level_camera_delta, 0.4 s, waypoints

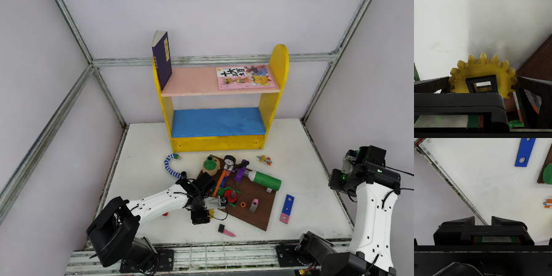R 476 658 322, 22 91 36, -89 3 46, 26. L -25 822 282, 24 97 2, -8 0 100, 76. Camera 877, -1 76 65, 100 2 0

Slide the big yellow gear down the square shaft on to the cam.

R500500500500500500501 L492428488501529501488
